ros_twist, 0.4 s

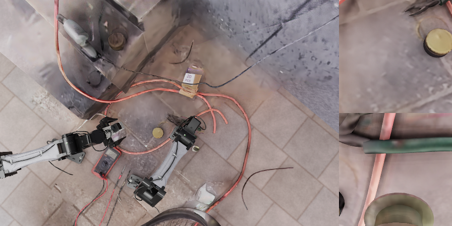R 328 -302 108, -2 0 -100, -16 -99 0, 57. L 246 -13 192, 53 -45 -72, -65 -76 0, 91. Camera 339 -234 1205, 7 3 -100, 41 -91 0

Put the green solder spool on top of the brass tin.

right_twist: {linear: {x: -0.016, y: 0.108, z: 0.007}, angular: {x: -0.01, y: 0.01, z: -0.40}}
right_gripper: {position: 0.042}
left_twist: {linear: {x: 0.000, y: 0.000, z: 0.000}, angular: {x: 0.00, y: 0.00, z: 0.00}}
left_gripper: {position: 0.092}
